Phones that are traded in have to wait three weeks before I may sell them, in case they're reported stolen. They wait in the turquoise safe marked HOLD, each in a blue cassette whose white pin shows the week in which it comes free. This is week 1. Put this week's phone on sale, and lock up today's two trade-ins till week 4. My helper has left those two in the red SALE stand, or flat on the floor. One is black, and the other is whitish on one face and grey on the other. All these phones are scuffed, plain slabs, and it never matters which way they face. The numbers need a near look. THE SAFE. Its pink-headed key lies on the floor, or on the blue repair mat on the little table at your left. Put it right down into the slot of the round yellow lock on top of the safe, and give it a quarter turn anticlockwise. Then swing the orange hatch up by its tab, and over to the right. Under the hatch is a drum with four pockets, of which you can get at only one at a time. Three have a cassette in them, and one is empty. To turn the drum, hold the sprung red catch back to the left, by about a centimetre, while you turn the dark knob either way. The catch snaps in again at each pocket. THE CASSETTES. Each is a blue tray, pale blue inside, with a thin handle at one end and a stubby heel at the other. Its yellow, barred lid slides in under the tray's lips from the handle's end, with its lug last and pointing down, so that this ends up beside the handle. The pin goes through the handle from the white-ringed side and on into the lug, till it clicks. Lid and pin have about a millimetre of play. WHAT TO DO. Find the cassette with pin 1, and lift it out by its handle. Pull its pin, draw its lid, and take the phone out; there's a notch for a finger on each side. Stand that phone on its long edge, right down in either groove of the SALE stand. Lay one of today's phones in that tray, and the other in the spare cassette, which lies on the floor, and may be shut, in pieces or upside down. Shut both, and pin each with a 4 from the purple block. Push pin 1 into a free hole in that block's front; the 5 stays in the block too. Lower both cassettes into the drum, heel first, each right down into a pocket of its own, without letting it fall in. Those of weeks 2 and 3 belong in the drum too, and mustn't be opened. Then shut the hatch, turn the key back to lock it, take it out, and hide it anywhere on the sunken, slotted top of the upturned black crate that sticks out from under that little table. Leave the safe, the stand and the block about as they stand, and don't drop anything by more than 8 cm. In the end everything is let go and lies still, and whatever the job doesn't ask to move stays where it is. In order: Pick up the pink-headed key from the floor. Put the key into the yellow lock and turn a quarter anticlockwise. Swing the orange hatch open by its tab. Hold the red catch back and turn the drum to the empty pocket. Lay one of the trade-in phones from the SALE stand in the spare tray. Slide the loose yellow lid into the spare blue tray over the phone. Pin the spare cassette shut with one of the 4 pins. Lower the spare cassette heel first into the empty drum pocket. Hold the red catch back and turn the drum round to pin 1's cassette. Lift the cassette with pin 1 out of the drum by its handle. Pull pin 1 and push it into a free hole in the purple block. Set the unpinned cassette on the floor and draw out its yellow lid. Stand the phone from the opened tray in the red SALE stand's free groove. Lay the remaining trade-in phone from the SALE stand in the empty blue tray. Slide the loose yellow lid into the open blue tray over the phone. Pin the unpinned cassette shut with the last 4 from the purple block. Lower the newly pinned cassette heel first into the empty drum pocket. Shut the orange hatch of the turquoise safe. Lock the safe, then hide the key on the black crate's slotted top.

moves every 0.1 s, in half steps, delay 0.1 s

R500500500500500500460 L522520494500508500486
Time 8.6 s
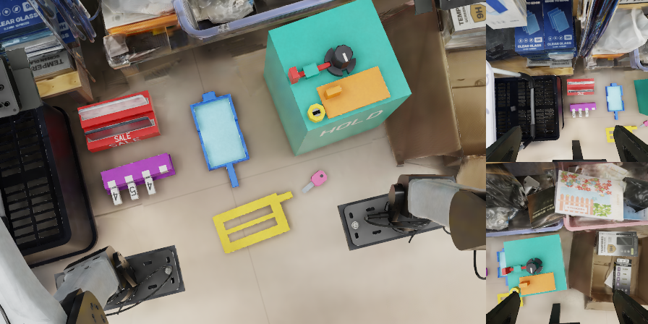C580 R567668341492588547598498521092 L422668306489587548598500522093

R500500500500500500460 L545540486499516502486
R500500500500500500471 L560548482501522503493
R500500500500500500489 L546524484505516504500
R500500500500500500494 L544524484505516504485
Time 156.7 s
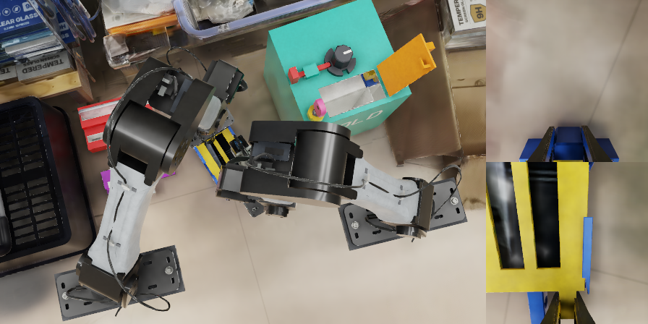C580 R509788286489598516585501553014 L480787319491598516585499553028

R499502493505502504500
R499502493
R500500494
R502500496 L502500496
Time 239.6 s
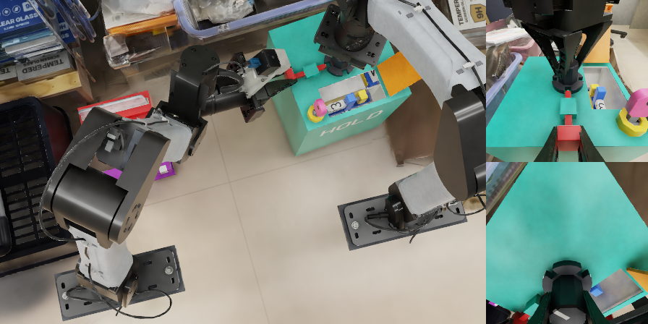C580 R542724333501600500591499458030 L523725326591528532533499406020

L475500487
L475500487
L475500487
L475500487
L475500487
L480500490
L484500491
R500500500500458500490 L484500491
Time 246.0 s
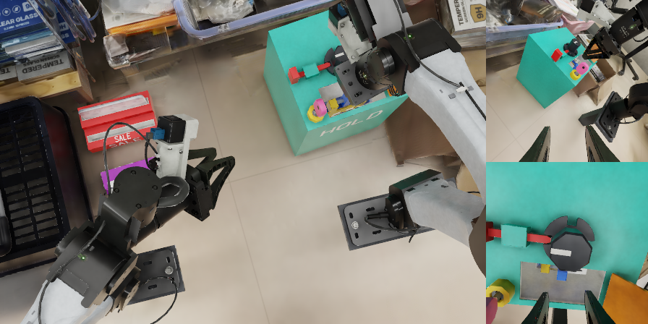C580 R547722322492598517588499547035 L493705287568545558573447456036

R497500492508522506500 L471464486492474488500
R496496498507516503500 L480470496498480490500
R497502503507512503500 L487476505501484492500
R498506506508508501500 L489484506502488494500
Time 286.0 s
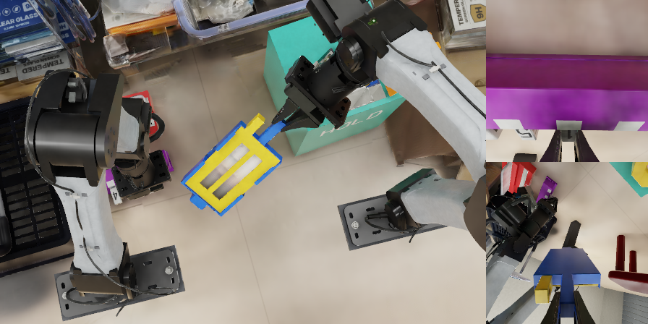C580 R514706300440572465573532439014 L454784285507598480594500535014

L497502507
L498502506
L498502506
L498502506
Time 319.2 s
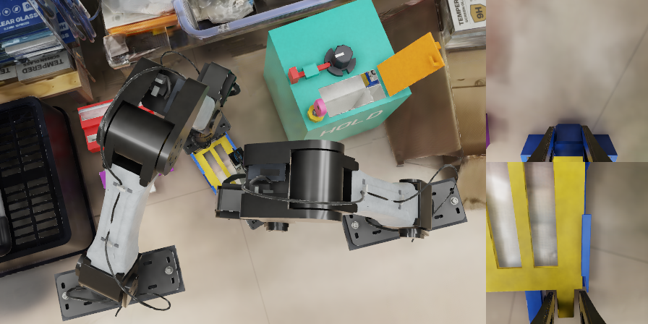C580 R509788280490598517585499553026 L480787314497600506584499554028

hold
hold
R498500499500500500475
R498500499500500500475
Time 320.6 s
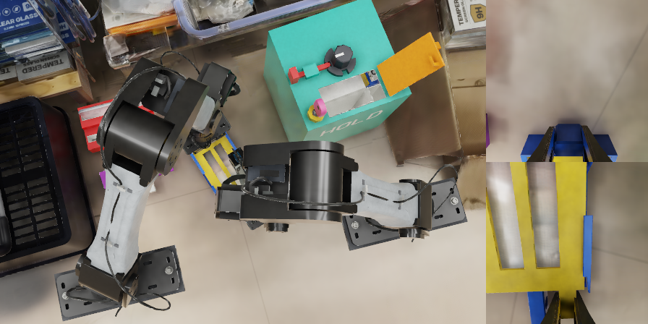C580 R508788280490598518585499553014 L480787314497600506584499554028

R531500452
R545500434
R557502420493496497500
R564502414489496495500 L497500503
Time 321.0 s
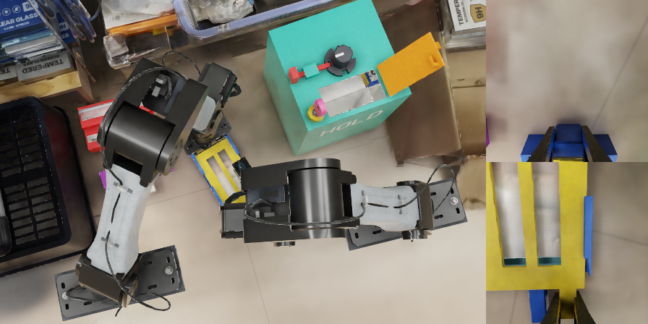C580 R510787275488597523586498552014 L480787313497600506585499552028

R565502412487498495500 L496500505
R561500415487500495500 L496500505
R558500418488502497500 L496500505
R542500442488504497500 L496500505
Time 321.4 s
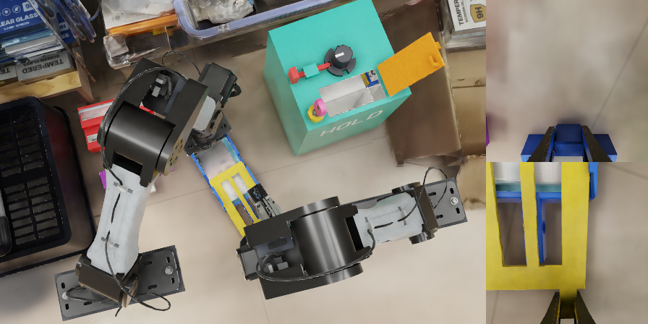C580 R518788263488597523584498554014 L480787313498600505585499552028

R539500449489504495500 L498500506
R537498453491504496500 L497500503
R539498449491500496500 L498500506
R529498462491502496500 L497500503
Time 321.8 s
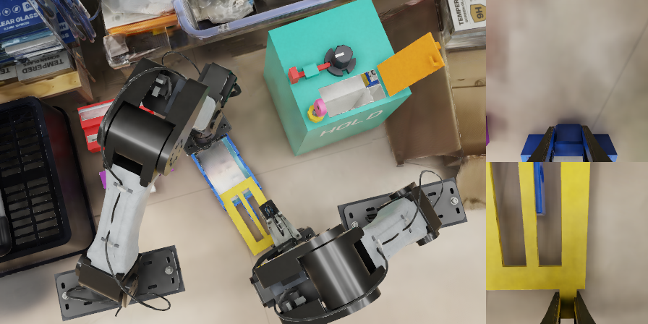C580 R523788255488597521585499553014 L480787313497600505585499553028

R526498468491502496500 L497500503
R525498471491502496500 L498500504
R526498470493502495500 L498500504
R523498475493502495500 L498500504
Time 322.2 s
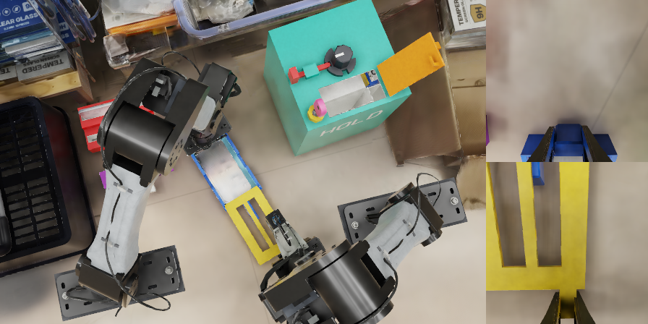C580 R526788251488597520585500553014 L480787313497600505585499553028

R517498479493504497500 L498500504
R515498480493506497500 L498500504
R517500479493508497500 L498500504
R520500478493508495500 L498500504
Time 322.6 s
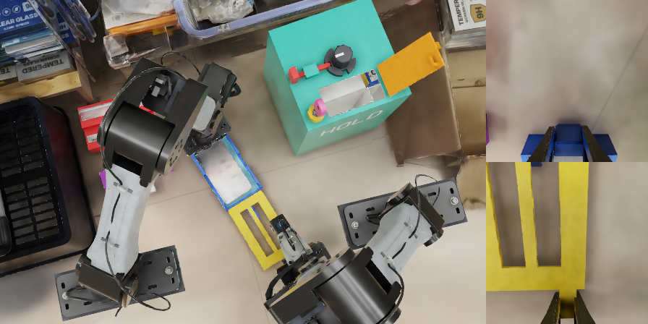C580 R527788249488597520585500552014 L480787313497600505584499554028

R516500483495508496500 L498500504
R514500488495506496500
R510498491495504496500
R511500494495502496500
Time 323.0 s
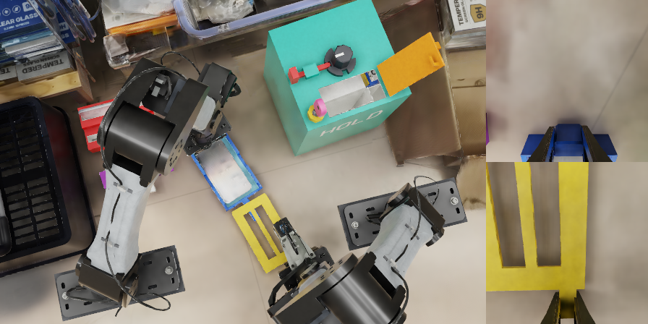C580 R528788247488597520587500550014 L480787313497600505584499554028

R511500494495502496500
R511500494495500496500
R511498494495500496500
R509498495
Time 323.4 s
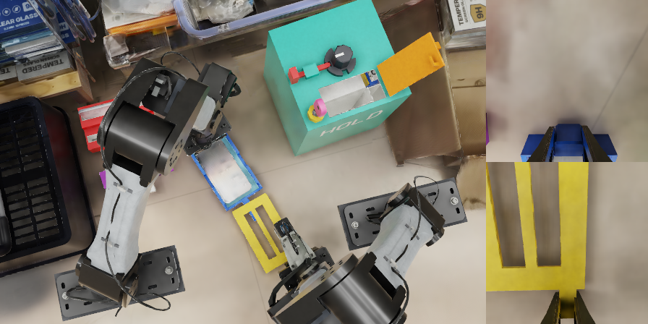C580 R528788247488597520587500549014 L480787313497600505584499554028

R508498497
R508498497
R508498497
R508498497
R505500498
R505500498
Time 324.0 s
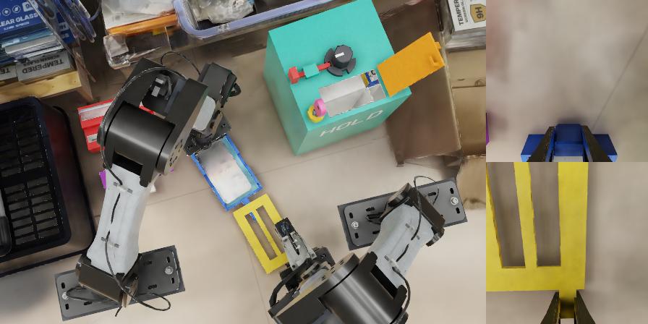C580 R529788247489598519587500549014 L480787313497600505584499554028

hold
hold
hold
hold
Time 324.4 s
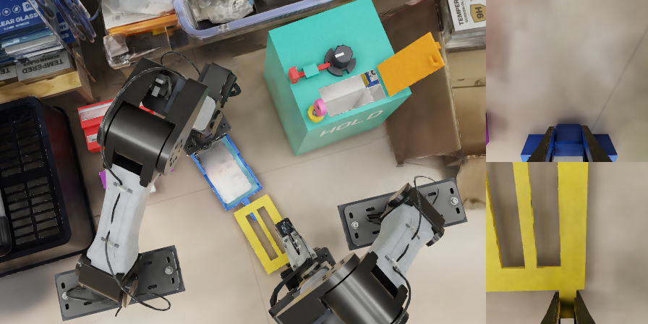C580 R529788247490598518587500549014 L480787313497600505584499554028

R500500500500500500517 L499500502502502501518
R500500500500500500517 L499500502502502501518
R493498506503500503510 L497500501500502500515
R489498511506500507500 L495502485493502501500
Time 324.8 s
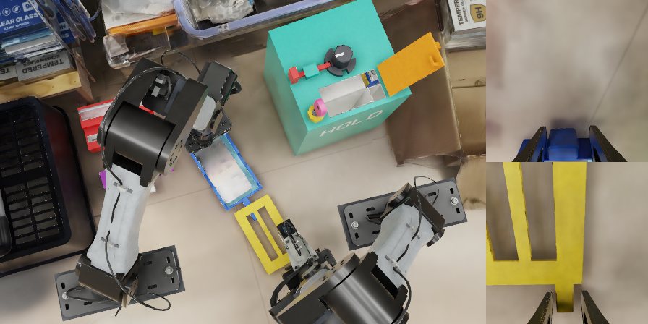C580 R531788245493599515587499549029 L481787315498600509584497554044

R489498511506500507500 L497502486494500500500
R487498510506500507500 L498500488
R488498508506500507500 L499500491
R489498506505500504500 L499500491
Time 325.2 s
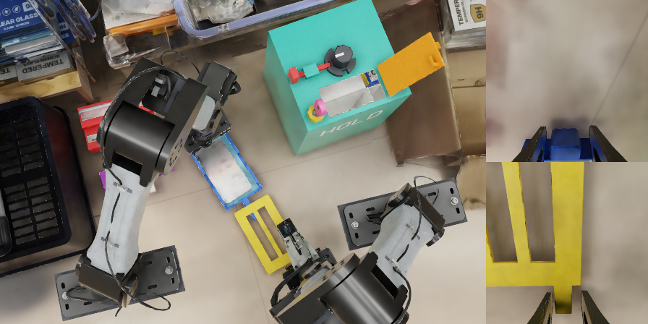C580 R531788246492598516587499549030 L480787315497600508584498554044

R492498503 L500500494
R494500500 L502500494
R496500498 L502500494
R497500497 L500500496
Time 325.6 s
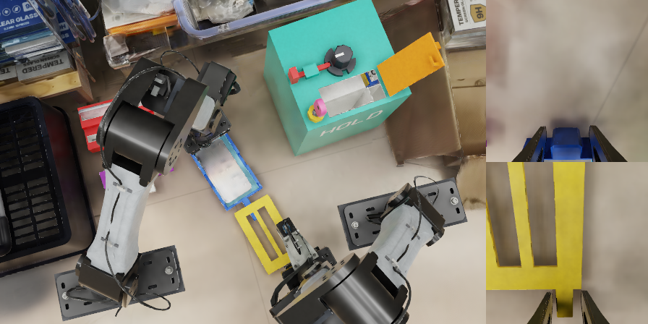C580 R530788247491598518587499550030 L480787314498600508584498554044

R497500497
R497500497
R497500497
R497500497
R497500497
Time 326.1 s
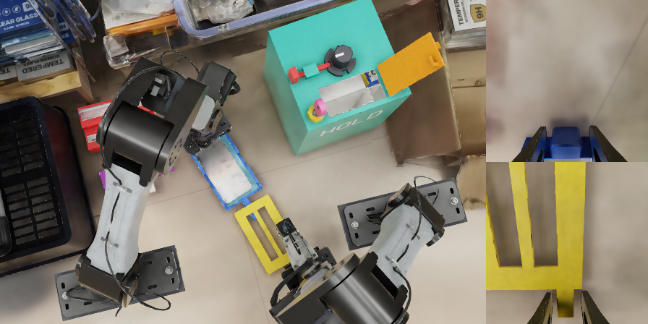C580 R530788246491598518587499550030 L480787314498600507584498554044

hold
hold
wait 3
R501492498 L501492498
R502484496 L502482496
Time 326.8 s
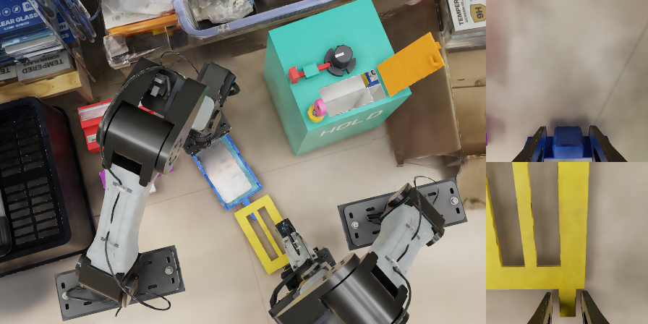C580 R530788246491598518587499550030 L480787314498600507584498554044

R500474494499500502500 L503472497
R500470494 L509460504503500499500
R505464493 L516446502
R509458493 L523438497503502497500
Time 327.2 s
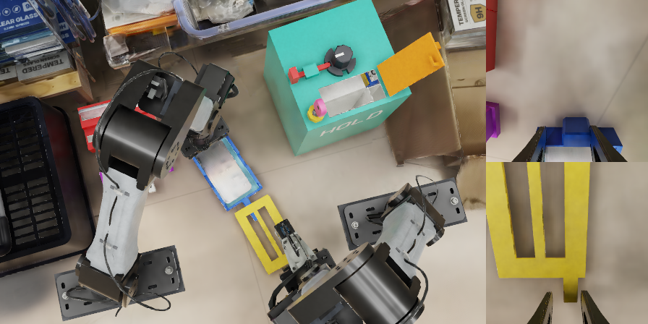C580 R529783245491598518587499550030 L479785311496600503584501554044

R510470496 L536442476502500494500
R509484499 L552450459499500493500
R512496507 L555460447497498492500
R514500508 L552468448497494492500
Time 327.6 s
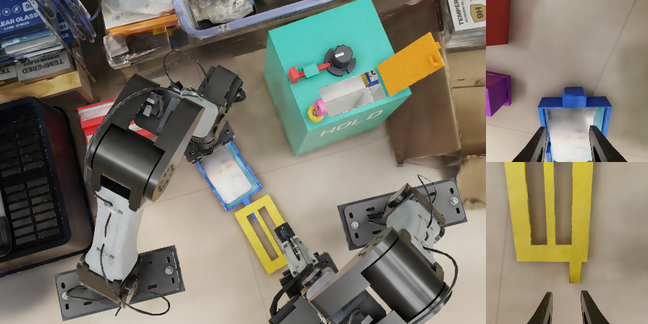C580 R529779244489598517586501550030 L483777306497600501585502552044

R514500508 L545474454497492492500
R514500508 L540478461497492492500
R512500507 L535482469499494493500
R512502507 L532484476499494493500
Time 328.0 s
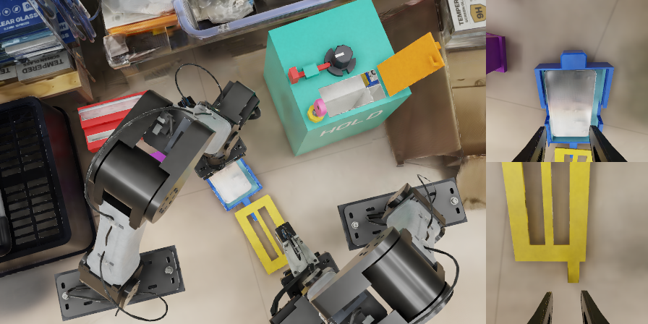C580 R529778244490598517587500550030 L488774298499600498585502553044

R507502505 L525494487500494496540
R505500504 L520502493502496496540
L514508497502496496525
L512512496501498498507
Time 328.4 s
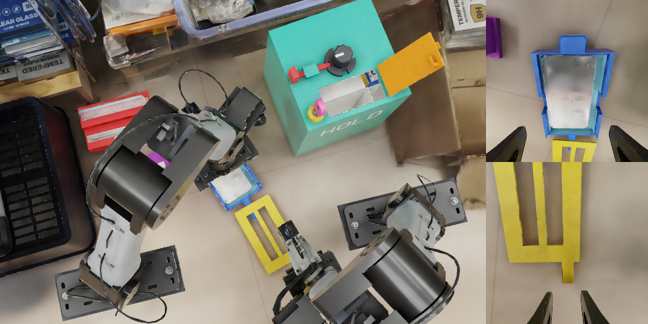C580 R530779245490598518587499549030 L490774295500600497584502554086

L512518496
L511522494
L508520490
L508514492
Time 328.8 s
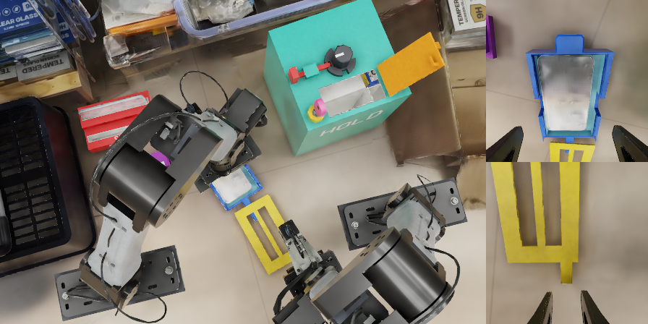C580 R531779245491598518587499549030 L491775295501600498584500554090

L507512494
L507510494
L507510494
L507510494
L504508495
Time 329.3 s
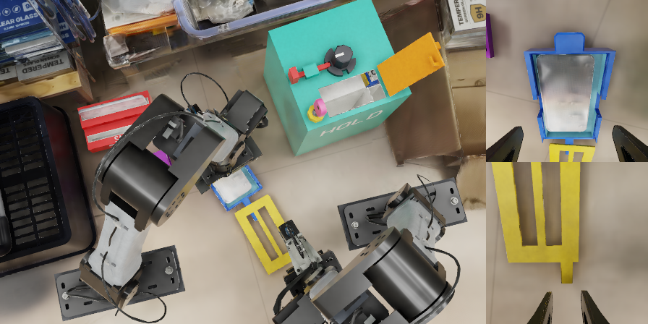C580 R530779245490598518587499549030 L491776295501600498584501554090

L503504497
hold
hold
hold
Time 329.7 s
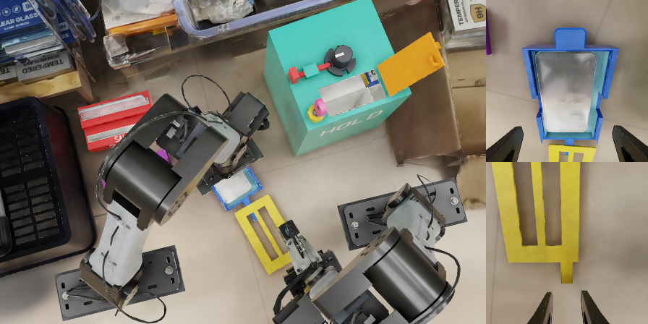C580 R530779245490598518587499549030 L492777294501600497584501555090

hold
L502514501
L502528501501500503500
L499524497
L498522499503498503500
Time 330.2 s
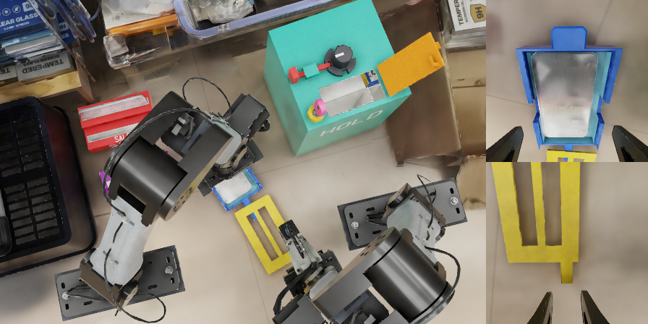C580 R530779245490598518587499549030 L492780294501600497584501554090

L503518508
L498516506
L493516501
L495514507
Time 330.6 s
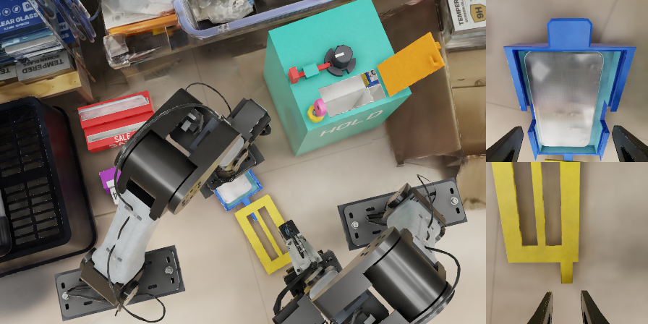C580 R530779245490598518587499549030 L493783294501600497583501555090

L495514507
L495516507
L496516509504500502500
L497516507
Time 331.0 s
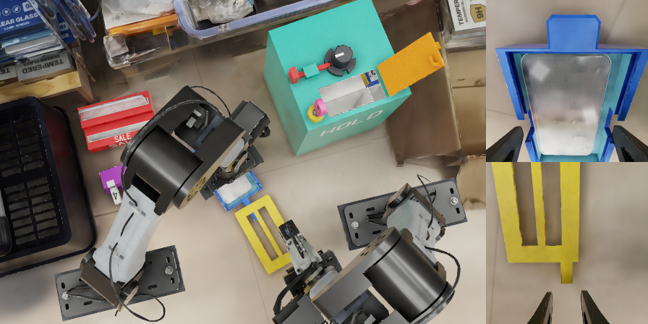C580 R530779245490598518587499549030 L492786293501600497583501555090

L497510507
L497504507
L497500507
L497500507
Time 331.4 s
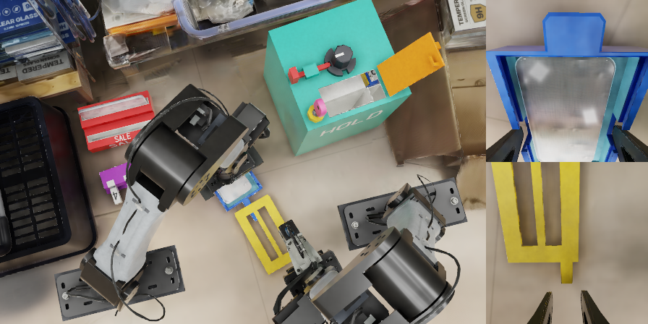C580 R530779245490598518587499549030 L492787293501600498583500555090

L497500507
L497500507
L497500507
L499500508
L499498508
L500498506
L502498505
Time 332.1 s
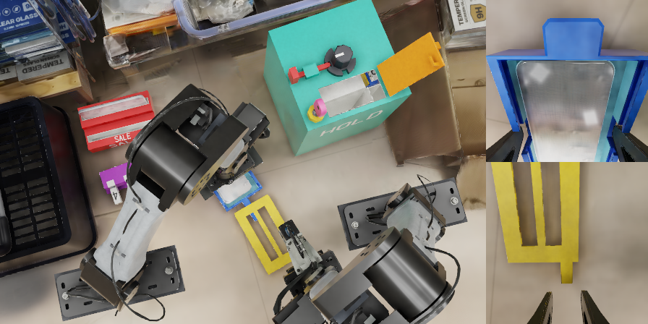C580 R530779245490598518587499549030 L492788294500600499583501555090

L505498504
L504498502
hold
hold
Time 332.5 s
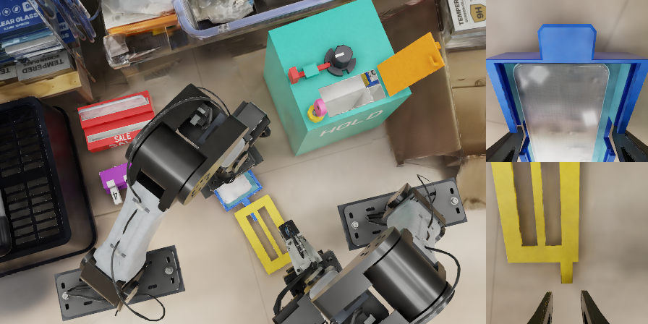C580 R530779245490598518587499549030 L492787294500600499583500555090

L501498498501500498460
L501500498501500498460
L501500498501500498460
L501500498500500500460
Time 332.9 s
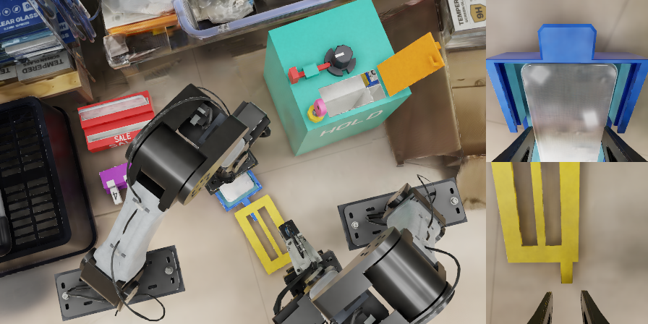C580 R530778245490598518587499549030 L492787294500600499583500555066

L500500496500500500460
L499500497500500500460
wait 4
L500492496
L500484494
L499472493
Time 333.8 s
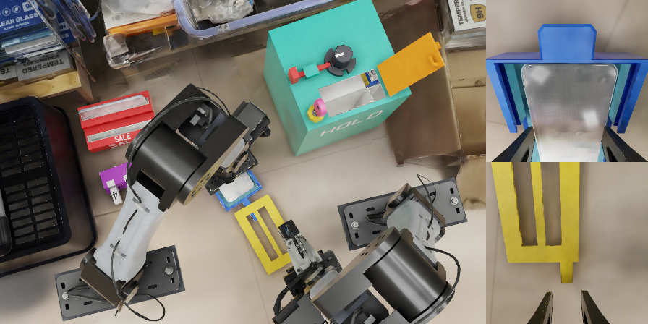C580 R530778245490598518587499549030 L492787294500600499583500555066

L503462497
L509448504
L512442507
L490446502502496505490
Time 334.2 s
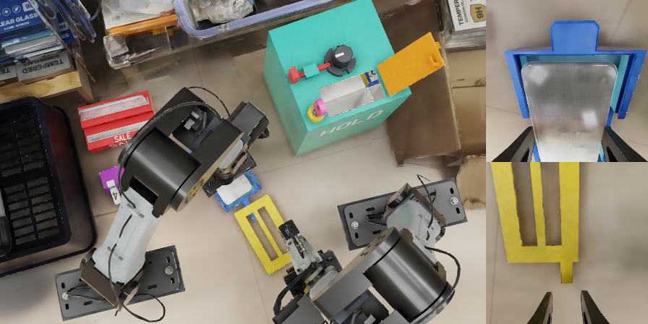C580 R530778245490598518587499549030 L491783293499600498583502555066

L470454498502494512490
L442472493503488523490
L424484494504484532490
L426488500505484530490
